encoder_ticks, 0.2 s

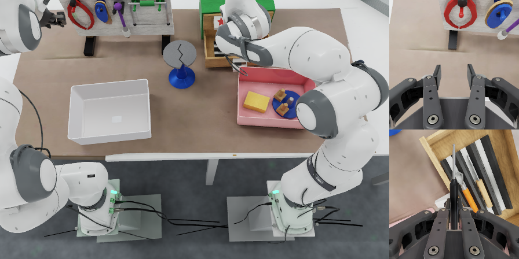R joints 13 10 11 -110 -9 125 -35, 572 -167 136, 13 -4 -99, 89 -43 13, 13. L joints 3 -27 1 -128 -2 131 4, 527 482 343, 49 4 -87, 8 -100 0, 44. Camera -192 -12 1110, 38 1 -92, 0 -100 -1
2192,2159,2175,797,1945,3469,1654,13,2083,1736,2063,587,2030,3539,2089,44

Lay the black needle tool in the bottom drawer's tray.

2166,2139,2164,759,1899,3572,1521,0,2083,1736,2063,587,2030,3539,2089,44
